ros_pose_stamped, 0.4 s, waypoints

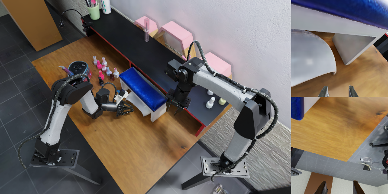R 194 -137 279, -28 24 -93, -43 -90 -10, 35. L 304 66 79, 10 -95 -30, -85 -24 46, 28. Camera -174 -31 965, 54 2 -84, 5 -100 1
right_pose: {position: {x: 0.1941, y: -0.1373, z: 0.2790}, orientation: {x: -0.960, y: 0.210, z: 0.163, w: 0.088}}
right_gripper: {position: 0.0354}
left_pose: {position: {x: 0.3041, y: 0.0664, z: 0.0791}, orientation: {x: 0.716, y: -0.372, z: 0.326, w: 0.492}}
left_gripper: {position: 0.0276}

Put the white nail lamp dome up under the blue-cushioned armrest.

right_pose: {position: {x: 0.1942, y: -0.1373, z: 0.2789}, orientation: {x: -0.960, y: 0.210, z: 0.163, w: 0.088}}
right_gripper: {position: 0.0361}
left_pose: {position: {x: 0.2924, y: 0.0867, z: 0.1059}, orientation: {x: 0.731, y: -0.365, z: 0.289, w: 0.498}}
left_gripper: {position: 0.0284}
